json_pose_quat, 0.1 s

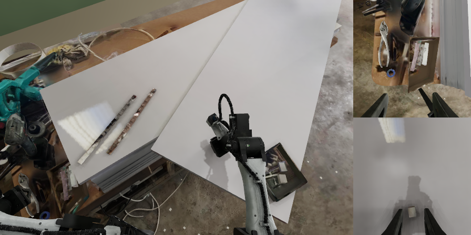R 449 46 235, 28 43 -86, 84 -55 0, 29. L -34 565 273, 33 38 -87, 86 -50 11, 59. Camera 97 52 970, 46 21 -86, 42 -91 0
{"right": {"position": [0.449, 0.046, 0.235], "rotation": [0.126, -0.848, -0.457, -0.235], "gripper": 0.029}, "left": {"position": [-0.034, 0.565, 0.273], "rotation": [0.081, -0.829, -0.495, -0.247], "gripper": 0.059}}

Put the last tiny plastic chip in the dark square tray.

{"right": {"position": [0.449, 0.051, 0.235], "rotation": [0.132, -0.845, -0.457, -0.245], "gripper": 0.030}, "left": {"rotation": [0.082, -0.829, -0.494, -0.247]}}
